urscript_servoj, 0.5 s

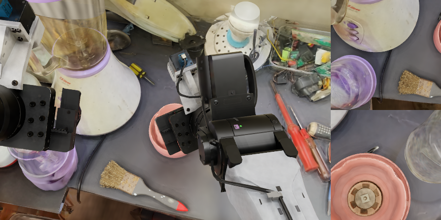R joints 16 89 68 -36 -6 -16, 377 -13 149, 50 25 -83, 53 -85 6, 93. L joints 12 78 99 -83 6 12, 281 185 304, 48 1 -88, -1 -100 -2, 95. Camera 123 -1 666, 45 6 -89, 14 -99 0
servoj([0.2821, 1.5472, 1.1860, -0.6298, -0.0981, -0.2709]) # right
rq_move(4) # right
servoj([0.2177, 1.3540, 1.7200, -1.4478, 0.0983, 0.2015]) # left
rq_move(0) # left

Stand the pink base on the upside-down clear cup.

servoj([0.3044, 1.4630, 1.0931, -0.5767, -0.0705, -0.2948]) # right
rq_move(0) # right
